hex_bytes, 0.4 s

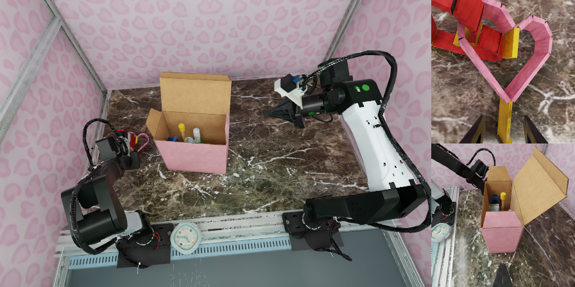R 148 527 421, -88 46 14, 16 0 99, 0. L -366 827 440, -3 80 60, 100 -2 8, 41. Camera 869, -2 85 52, 100 3 0

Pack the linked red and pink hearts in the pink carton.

800800800800800800FFF7BF80488E8068008028EC
